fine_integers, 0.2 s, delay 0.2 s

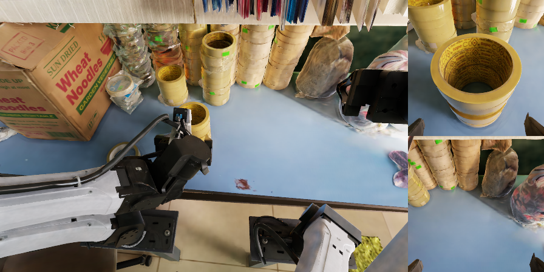R 191 -245 304, 83 0 -56, 0 -100 -1, 92. L 221 81 93, 89 -5 -44, -6 -100 0, 90. Camera -82 -5 552, 56 8 -83, 8 -100 -4
19069,-24526,30388,-27648,115,-14776,9180,22076,8066,9280,26430,-772,16418,9038

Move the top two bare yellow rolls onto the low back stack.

19077,-24527,30397,-27644,111,-14783,9180,22094,7956,9247,26437,-973,16291,9180
